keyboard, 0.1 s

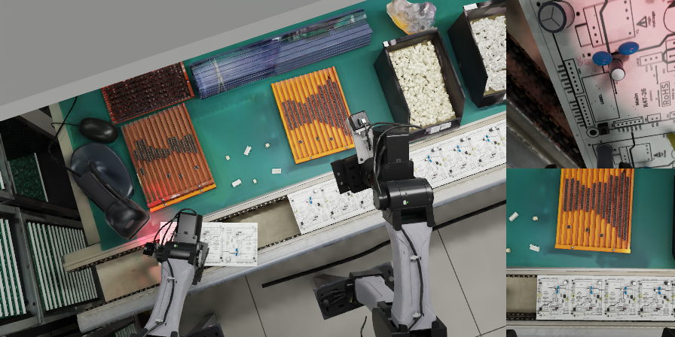R 214 1021 213, -14 89 44, 94 -2 34, 92. L -152 1307 3, 1 100 -6, 26 5 96, 39. Camera 1337, 0 98 19, 100 0 0

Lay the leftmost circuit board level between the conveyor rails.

L> x1
